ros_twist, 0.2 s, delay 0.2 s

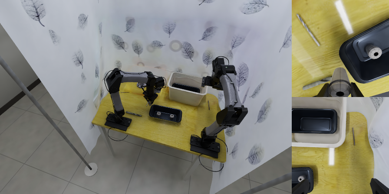R 269 -272 309, 45 0 -89, 2 -100 1, 92. L 170 124 123, 2 -2 -100, -43 -90 1, 33. Camera -570 -74 998, 65 21 -73, 31 -95 0

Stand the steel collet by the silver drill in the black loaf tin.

right_twist: {linear: {x: 0.000, y: 0.000, z: 0.000}, angular: {x: 0.00, y: 0.00, z: 0.00}}
right_gripper: {position: 0.092}
left_twist: {linear: {x: -0.015, y: -0.137, z: -0.022}, angular: {x: 0.00, y: 0.00, z: -0.41}}
left_gripper: {position: 0.000}
